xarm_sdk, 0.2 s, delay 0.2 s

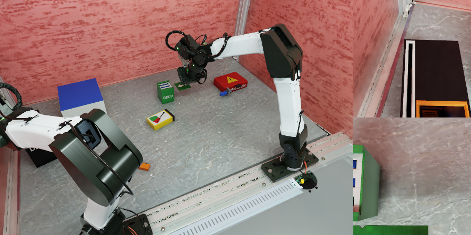R 467 -135 117, 59 -3 -80, -3 -100 2, 18. L 333 479 224, 84 17 -52, 20 -98 0, 40. Camera -322 261 701, 68 -30 -67, -41 -91 -1
right.set_servo_cartesian([467.1, -134.7, 117.3, 178.8, -36.5, -0.8])
right.set_gripper_position(159)
left.set_servo_cartesian([332.9, 479.3, 223.9, -179.6, -59.0, 11.1])
left.set_gripper_position(361)

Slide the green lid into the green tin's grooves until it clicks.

right.set_servo_cartesian([472.0, -130.8, 133.5, 180.4, -38.7, -1.2])
right.set_gripper_position(105)
left.set_gripper_position(367)
